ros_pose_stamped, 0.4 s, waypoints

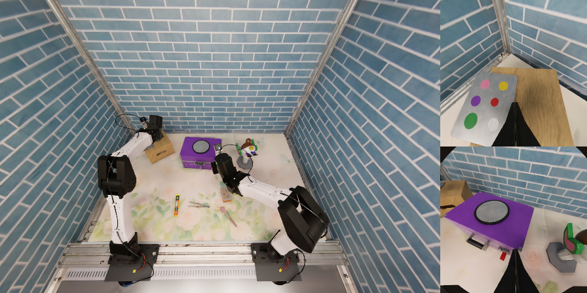R 397 -59 166, 86 24 -44, 30 -95 7, 0. L 574 355 144, 56 55 -62, 68 -73 -4, 0. Camera -54 -58 801, 64 -1 -77, -1 -100 1
right_pose: {position: {x: 0.3969, y: -0.0587, z: 0.1661}, orientation: {x: -0.837, y: -0.146, z: -0.525, w: 0.050}}
right_gripper: {position: 0.0000}
left_pose: {position: {x: 0.5744, y: 0.3554, z: 0.1439}, orientation: {x: -0.841, y: -0.320, z: -0.400, w: 0.176}}
left_gripper: {position: 0.0000}

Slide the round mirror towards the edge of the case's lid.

right_pose: {position: {x: 0.4662, y: -0.0331, z: 0.1961}, orientation: {x: -0.825, y: -0.334, z: -0.431, w: 0.145}}
left_pose: {position: {x: 0.5844, y: 0.3494, z: 0.1577}, orientation: {x: -0.826, y: -0.329, z: -0.427, w: 0.165}}
